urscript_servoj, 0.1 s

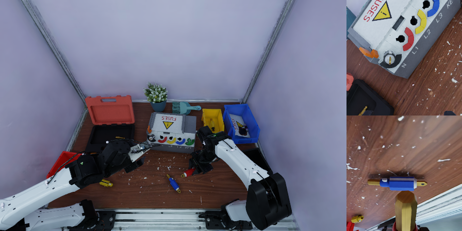R joints 22 80 59 -68 -27 81, 179 -150 121, -15 43 -89, -86 -50 -9, 26. L joints -55 60 58 -41 -19 19, 216 83 240, 66 -39 -64, -73 -51 -45, 59. Camera -117 -69 877, 64 1 -77, 0 -100 -1
servoj([0.3802, 1.3941, 1.0271, -1.1853, -0.4700, 1.4065]) # right
rq_move(182) # right
servoj([-0.9683, 1.0533, 1.0144, -0.7090, -0.3252, 0.3300]) # left
rq_move(90) # left

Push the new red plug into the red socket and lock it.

servoj([0.4471, 1.4537, 1.1342, -1.1482, -0.5907, 1.4286]) # right
rq_move(214) # right
servoj([-1.1249, 1.0156, 0.9383, -0.5999, -0.4265, 0.1733]) # left
rq_move(79) # left
